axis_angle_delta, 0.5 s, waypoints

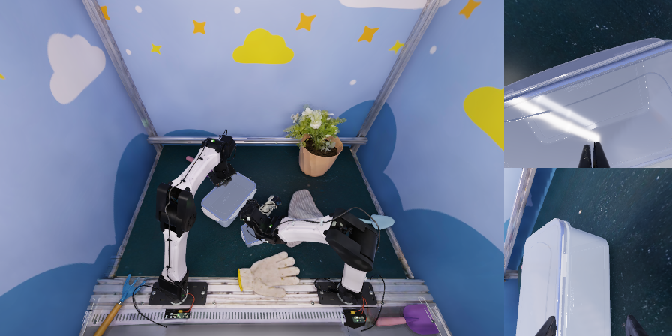R 313 36 85, 82 17 -54, -38 -53 -76, 49. L 393 157 134, 8 -4 -100, 57 -82 8, 0. Camera -124 52 876, 64 -1 -77, 0 -100 1

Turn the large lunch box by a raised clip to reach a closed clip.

right position: 5.4 -3.1 2.2; rotation: 0.39 -0.24 0.89 27.4; gripper: 5.4
left position: 0.0 0.0 0.0; rotation: -0.15 -0.59 0.79 0.1
